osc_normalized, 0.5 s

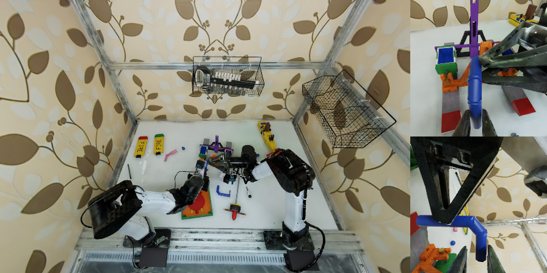R 315 23 141, 3 100 -4, 18 3 98, 20. L 275 56 114, 85 -35 -39, -36 -93 5, 11. Camera -124 31 871, 64 3 -77, 2 -100 -2

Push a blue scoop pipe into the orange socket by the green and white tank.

[0.104, -0.213, 0.121, -0.059, 0.350, -0.100, 0.49, 0.046, 0.085, 0.000, -0.040, -0.131, 0.128, 1.00]
